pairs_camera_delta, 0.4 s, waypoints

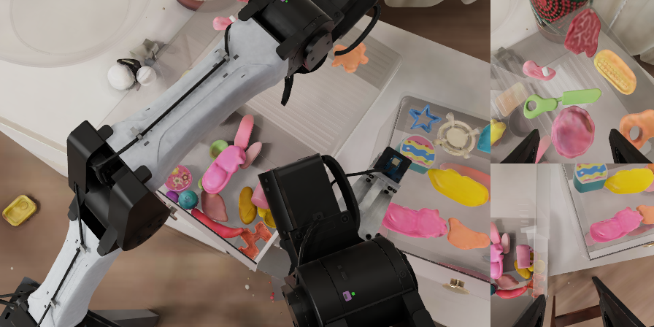R 117 81 562, 28 -7 96, 81 55 -19, 54. L 35 -183 701, -16 -28 95, 94 -34 6, 70. Camera 779, 0 -30 -96

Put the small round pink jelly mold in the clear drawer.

R: position x=+0 y=-1 z=+0 rotation rx=+0.1 ry=+0.0 rz=+0.0 grip=+1 | L: position x=+3 y=+9 z=+33 rotation rx=-3.2 ry=-2.4 rz=+1.3
